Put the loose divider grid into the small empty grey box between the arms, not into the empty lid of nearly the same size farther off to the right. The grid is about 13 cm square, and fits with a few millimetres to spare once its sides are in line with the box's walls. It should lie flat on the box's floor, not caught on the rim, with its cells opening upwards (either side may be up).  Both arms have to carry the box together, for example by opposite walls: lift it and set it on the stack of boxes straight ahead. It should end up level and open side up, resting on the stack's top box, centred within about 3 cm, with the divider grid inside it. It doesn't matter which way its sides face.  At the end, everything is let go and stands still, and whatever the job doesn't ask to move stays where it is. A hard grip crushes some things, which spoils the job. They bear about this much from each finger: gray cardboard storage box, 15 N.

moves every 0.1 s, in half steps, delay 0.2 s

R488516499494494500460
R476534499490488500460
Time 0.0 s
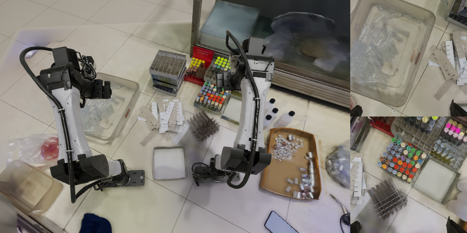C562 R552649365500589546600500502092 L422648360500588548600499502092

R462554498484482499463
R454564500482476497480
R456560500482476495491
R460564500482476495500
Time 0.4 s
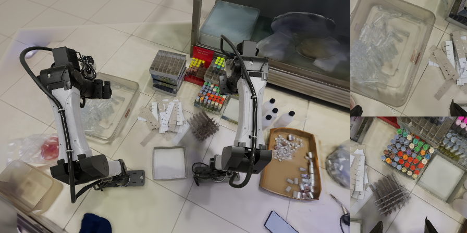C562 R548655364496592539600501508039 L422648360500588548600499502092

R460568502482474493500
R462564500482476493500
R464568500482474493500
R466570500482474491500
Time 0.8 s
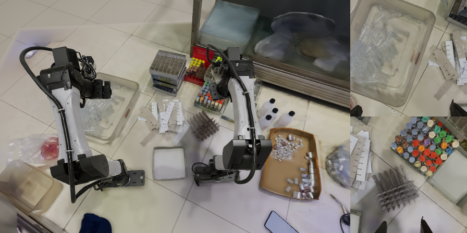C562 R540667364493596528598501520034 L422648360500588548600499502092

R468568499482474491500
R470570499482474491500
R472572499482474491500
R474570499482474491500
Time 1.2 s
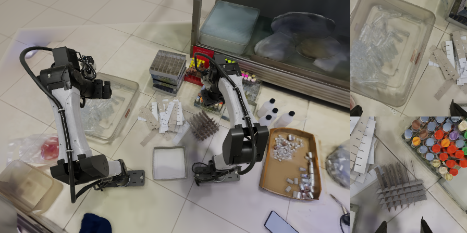C562 R535679363493599516594501533034 L422648360500588548600499502092

R478574497482474489500
R480572499485472487500
R484570497485474487500
R490546498488480491500
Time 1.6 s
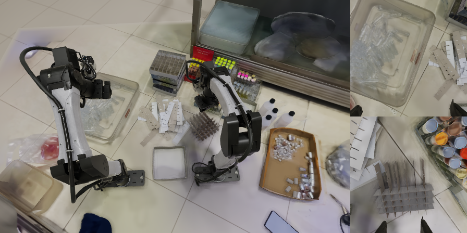C562 R530691363496600505590501544034 L422648360500588548600499502092

R494538498494488496500
R494534502500492498500
R494536500500494498500
R494532498498494498500
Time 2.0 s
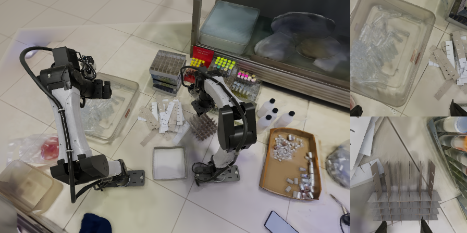C562 R529700363500600499586501551034 L422648360500588548600499502092

R494526498
R494522500
R496522500
R496522500
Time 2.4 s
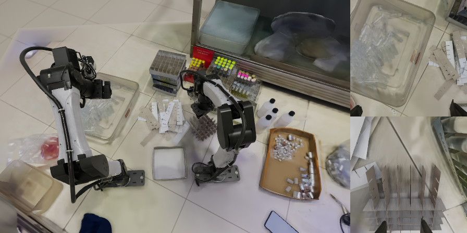C562 R529705362500600499586501552034 L422648360500588548600499502092

R496522498
R496518498
R496510498
R496506500
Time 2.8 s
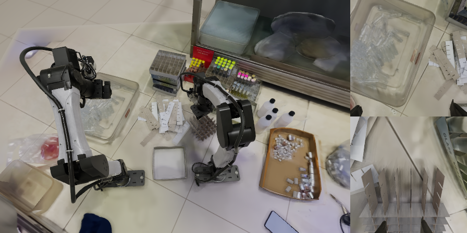C562 R528708362500600499586501552034 L422648360500588548600499502092

R496504500
R496504500
R496504502
R496504502
R498502500
hold
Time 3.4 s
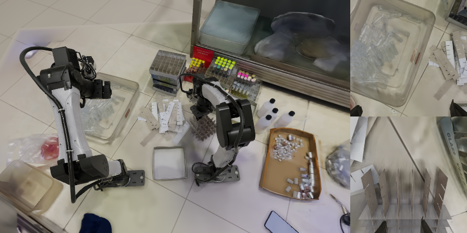C562 R528709362500600498585501553034 L422648360500588548600499502092

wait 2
R500504500
R502510500
R502510498
R502512498
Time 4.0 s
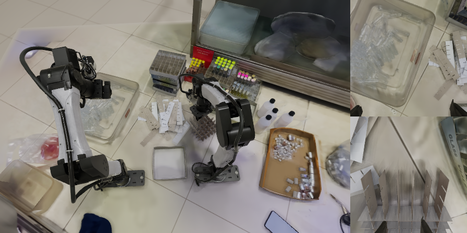C562 R528709362500600499585500553034 L422648360500588548600499502092

R502514498
R502518498
R502520498
R502514498
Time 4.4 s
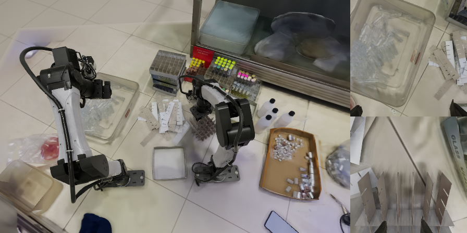C562 R528711362500600499584500554034 L422648360500588548600499502092

R502512498
R502514500
R502518498
R502520496
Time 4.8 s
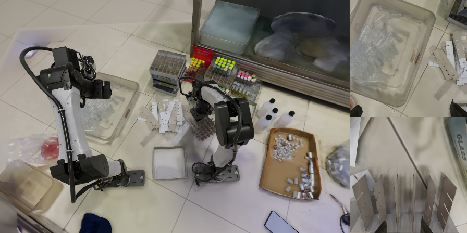C562 R528714362500600499584500554034 L422648360500588548600499502092

R502512498
R502512498
R502514500
R502518498
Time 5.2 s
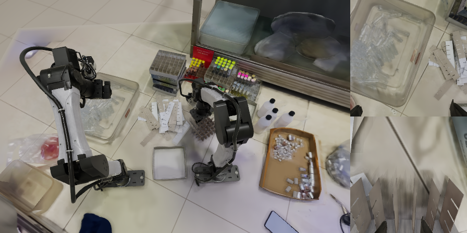C562 R528716362500600499584500554034 L422648360500588547600499502092

R502520498
R502512498
R502512498
R502514498
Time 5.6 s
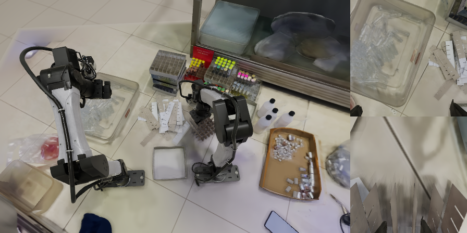C562 R528719362500600499584500554034 L422648360500588547600499502092

R502512498
R502508496498500500495
R502502500498500500495
R502502500498500500494
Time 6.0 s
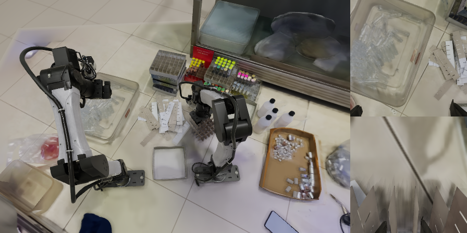C562 R528721362500600499584500554033 L422648360500588547600499502092

R502502500500502500494
R502500500500502500494
R502500500500502500494
R502498500500502500494
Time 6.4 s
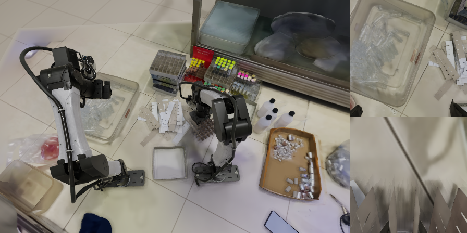C562 R528721362500600498584500554025 L422648360500588547600499502092

R502498500500502500494
R502500500500502500495
R502500500500502500495
R500500500500500500507
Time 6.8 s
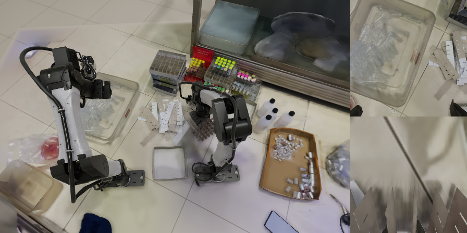C562 R528721362501600498584500554022 L422648360500588547600499502092

hold
hold
hold
R498478498
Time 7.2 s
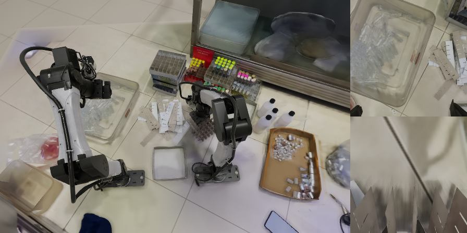C562 R528721362501600498584500554022 L422648360500588547600499502092

R498456498
R482418493504508500500
R464384500512516503500
R441378487518524503500
R427392473518530503500
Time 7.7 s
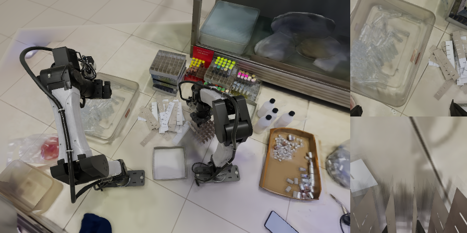C562 R528716357502600491585503553022 L422648360500588547600499502092

R426422459514534503500
R430440459514536505500
R438450461512534505500
R438460455510534504500
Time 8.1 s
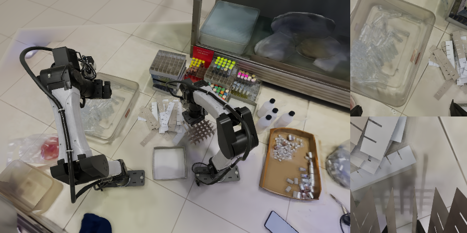C562 R518702349503600495589500545022 L422648360500588547600499502092

R436466451510534504500
R438470449508534504500
R442480443506534504500
R443486441506534504500
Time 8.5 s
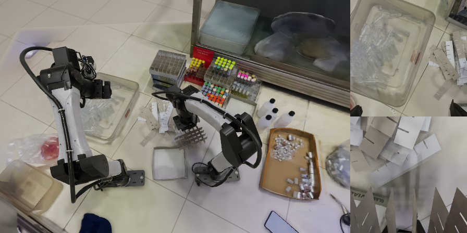C562 R508699340503600497594498535022 L422648360500588547600499502092

R447492438506534504500
R451502436504534504500
R455512436502536502500
R457514442502534504500
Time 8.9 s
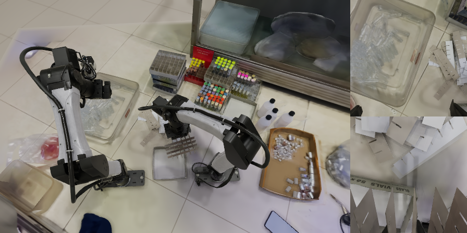C562 R498698330504600498597497524022 L422648360500588547600499502092

R470510459502528504500
R477518467502524502500
R481522473500520502500
R483524473500518500500
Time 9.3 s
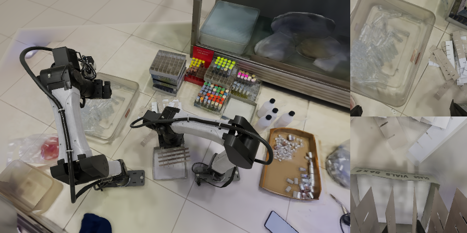C562 R492700322503600499599497513022 L422648360500588547600499502092

R487524477500516500500
R489520481500512500500
R495518488500510498500
R496518490500506498500
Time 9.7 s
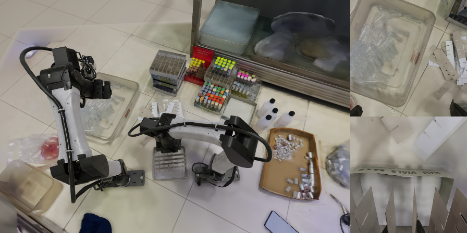C562 R490704318502600500600498505022 L422648360500588547600499502092

R496518492
R498518494
R498518494500502500500
R498512494
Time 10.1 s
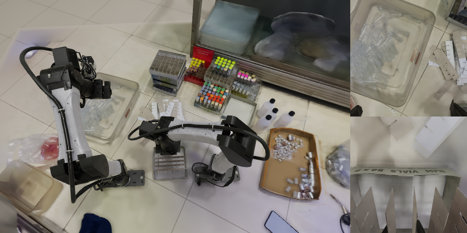C562 R489707317502600500600498502022 L422648360500588547600499502092

R498506496
R498504496
R498502496
R498502496
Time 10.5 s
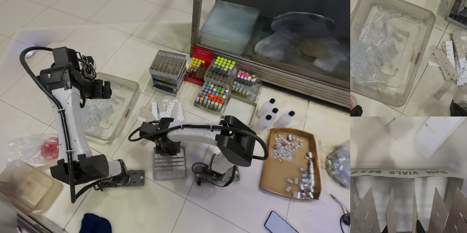C562 R489708317502600500600498502022 L422648360500588547600499502092

R498502496
hold
hold
hold
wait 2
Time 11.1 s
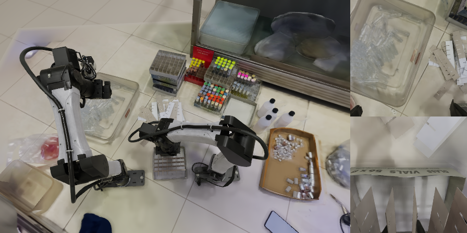C562 R489708316502600500600498502022 L422648360500588547600499502092

R498504496
R498508492500498500500
R498510490
R500512494
R500514498
R502512500
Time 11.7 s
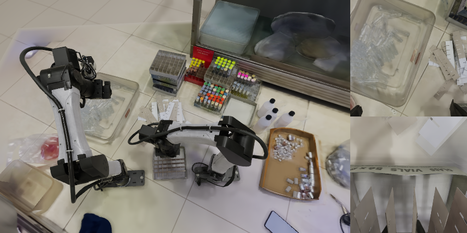C562 R488710315502600500600498503022 L422648360500588547600499502092

R502512500
R500514500
R502514500
R502514500
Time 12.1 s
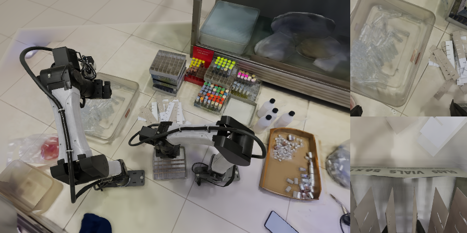C562 R488712315502600500600498502022 L422648360500588547600499502092

R502514500
R502512500
R502514500
R500514500
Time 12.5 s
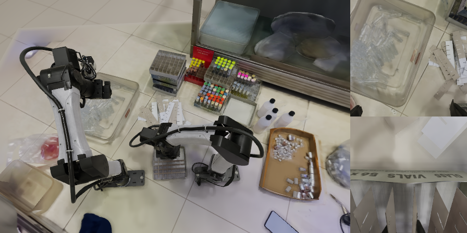C562 R489715315502600500600498502022 L422648360500588547600499502092

R502514500
R502514500
R500514500
R500512500
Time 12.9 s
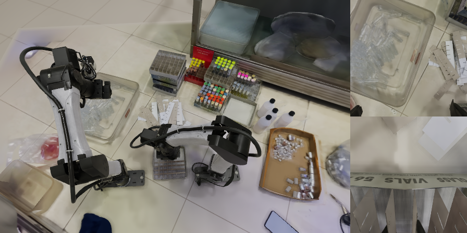C562 R489717315502600500600498502022 L422648360500588547600499502092

R502512500
R502514500
R502512500
R502508500
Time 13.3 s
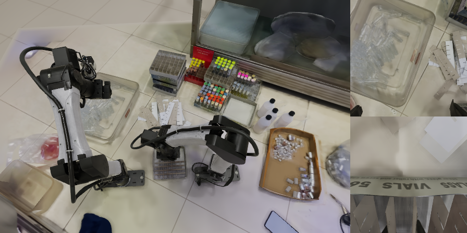C562 R489720315502600500600498502022 L422648360500588547600499502092

R500500500
hold
hold
hold
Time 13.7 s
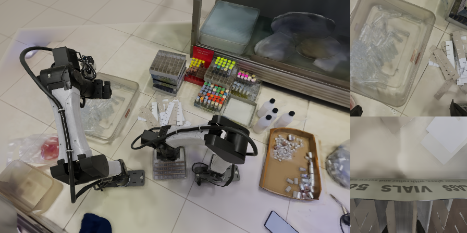C562 R488720315502600500600498502022 L422648360500588547600499502092

R500500500500500500514 L504506494502500500460
R498498500500500500511 L509514488502500500460
R500498500500500500505 L515524479504500500460
R498496502 L523528473508500500465
R494486504 L532540463510498500478
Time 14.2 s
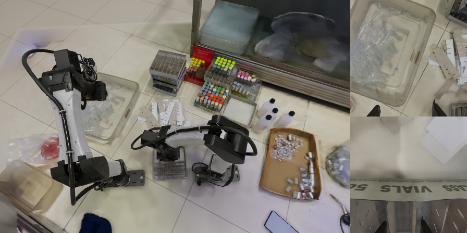C562 R489720315502600500600498502034 L423651359500588547600499501047

R492476504 L536548458510496498494
R488456505 L536554454510496498500
R480440509504500508500 L536554454510494498500
R485432523512500511500 L538556456510494498500
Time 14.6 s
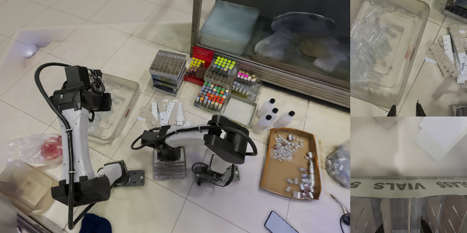C562 R490720314505600499600495502034 L428658353501585552600499499019

R494430538517500513500 L536556458510492498500
R511438557524500511485 L536556458508490498500
R527446567528498509485 L534554457508488500500
R539456572530496507493 L534552461510484500500
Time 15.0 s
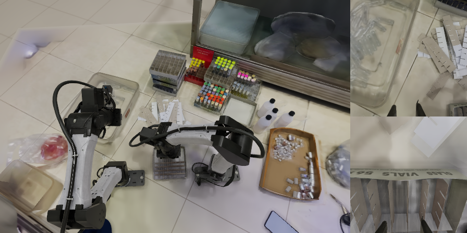C562 R490712316504600502600496502030 L436668345503582558600499496019

R549464570530496503500 L530552465512482499500
R557478563528494499500 L527550467514478499500
R560486555526494497500 L525548471516476499500
R554490544526494497500 L525546473518472497500
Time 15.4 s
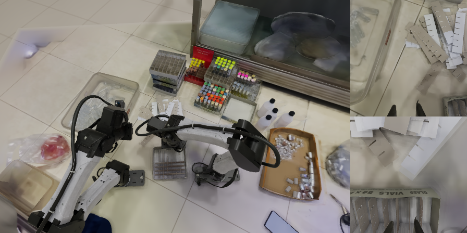C562 R495706326500599514600500500020 L446679336505580560600500492019

R544490540526494497500 L523544475520470497500
R539492528526494497500 L527540481522468493500
R533494521528496497500 L533540485522468493500
R528496511524498497500 L537542488522470491500
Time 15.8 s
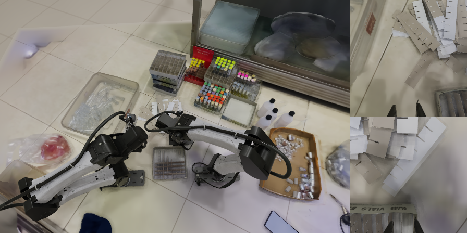C562 R503705332500597525600500501020 L454689329505578563599502490019

R522496505520500497500 L541542486521474489500
R514496495514500499500 L545544488517478487500
R509496488510500500500 L549544488513480489500
R508496492508502500500 L528528493510484490500
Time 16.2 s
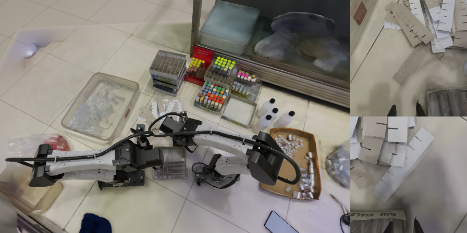C562 R506705333501594535600498503020 L462698325500574568600504496019

R509500486506504500500 L520528497508488492500
R507502482504504500500 L520530497508492492500
R509502484 L514522499508496496500
R507502484504504500500 L504520502506496500500
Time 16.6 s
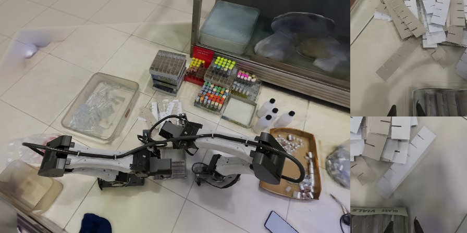C562 R506705330500593537600499504020 L468704322499572569600500502019

R505504480504504500500 L504518504506498498500
R505508478504504500500 L502512504506498500500
R507510480504506500500 L496506504506498502500
R509508488504506500500 L500498504506500500500
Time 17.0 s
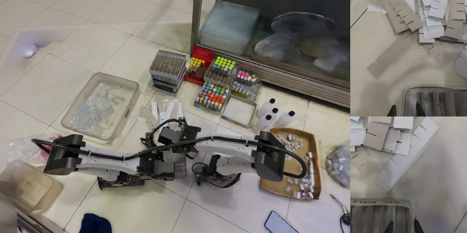C562 R505705327499593537600499505020 L470709322498572569600500503019

R508508492504506500500 L500498504506500500500
R508512494504506500500 L500498506506500500500
R508512496 L500498506
R508514498 L500498504
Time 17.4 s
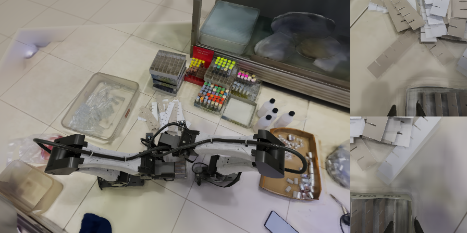C562 R505707324500593537600499504020 L470709322497572570600500503019

R506516502
R504514502
R506508504
R504504504
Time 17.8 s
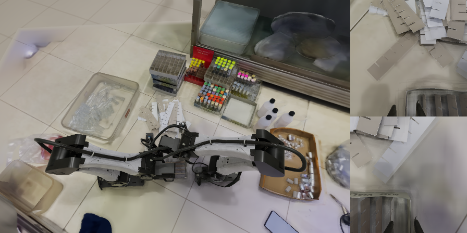C562 R505709323500593537600499503020 L470709322497570571600500503019

R504502504
R506502504
R506502504
R504500504
R500498504
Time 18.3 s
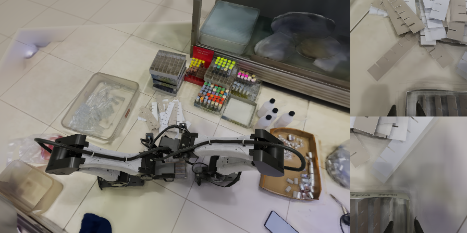C562 R506710323501593537600498502020 L470709322497570571600500503019

hold
hold
hold
hold
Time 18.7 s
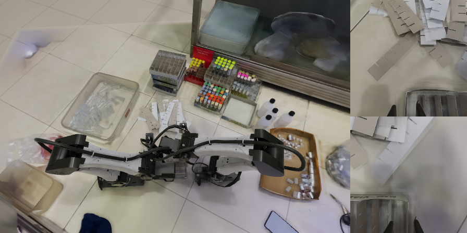C562 R506710323501592538600498502020 L470709322497570571600500503019

R504504500 L500504502
R506508500 L500508502
R506512500 L498512502
R504514500 L496516502
R504514500 L496514502
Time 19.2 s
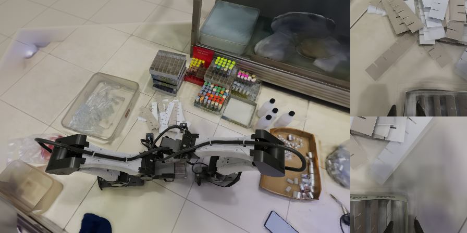C562 R506711323501592539600499502020 L470710322498570571600499503019

R504516500 L496514502
R502518500 L496514502
R504518500 L496514502
R506520500 L494514502
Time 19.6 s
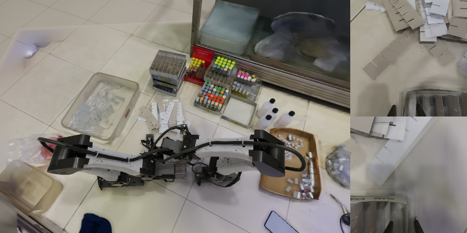C562 R506713323499592539600500502020 L470712322498570571600499503019

R506520500 L494514502
R506518500 L494514502
R506520500500498496494 L494514502500500502494
R504520500500498496494 L496514502500500502494
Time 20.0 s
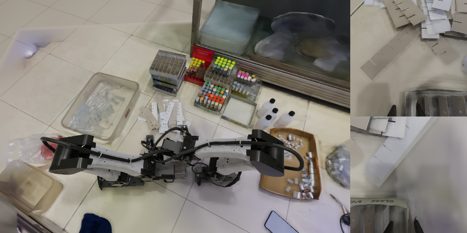C562 R506716323499592539600500502020 L470715322498570571600499503019

R506516500 L496510502
R506512498 L496508502
R504510498 L498508502
R504510498 L498504502
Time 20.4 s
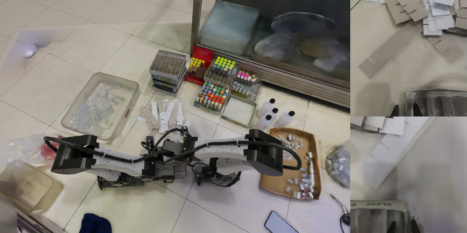C562 R506718323499592540600500502014 L469717322498570571600499503013

R504508500 L498502502
R504506500
R502504498
R504504498
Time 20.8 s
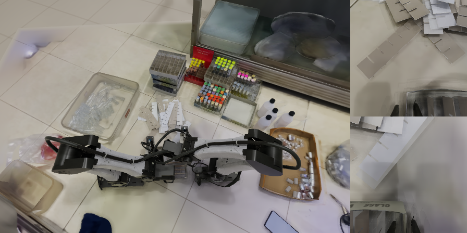C562 R507719323499592540600500502014 L469718322498570571600499503013

R502504500
hold
hold
hold
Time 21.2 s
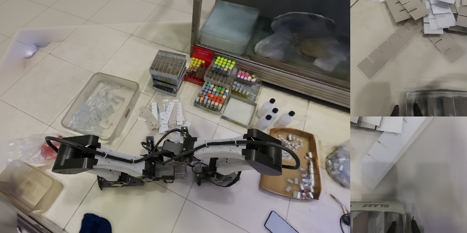C562 R507719323500592539600499502014 L469718322498570571600499503013

hold
hold
R498500500500500500492 L502500502500500500493
R496498500500500500492 L506500502500500500493
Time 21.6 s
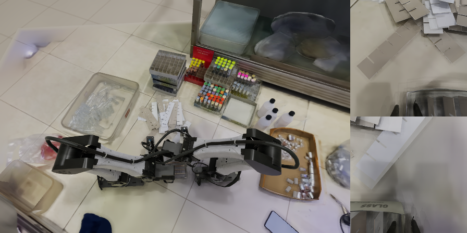C562 R507719323501592539600498502014 L469718322498570571600500503013

L504500500
hold
R496486500 L502486502
R496472502 L500474502
